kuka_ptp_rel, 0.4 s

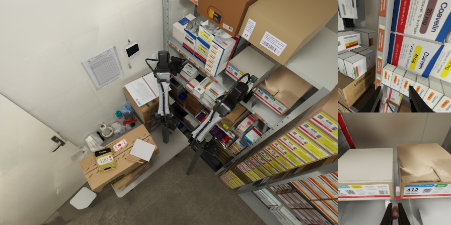R joints -16 55 94 -55 0 0, 244 -232 499, 93 -25 -28, -26 -96 0, 10. L joints 33 54 91 -70 44 -75, 221 171 450, 88 -25 -40, 43 6 90, 40. Camera -493 -194 1407, 37 24 -90, 55 -84 0

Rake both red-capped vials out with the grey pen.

R: PTP_REL {A1 -0.32, A2 -0.02, A3 0.77, A4 -0.84, A5 -0.32, A6 -0.11}
R: GRIP(0.0)
L: GRIP(40.1)
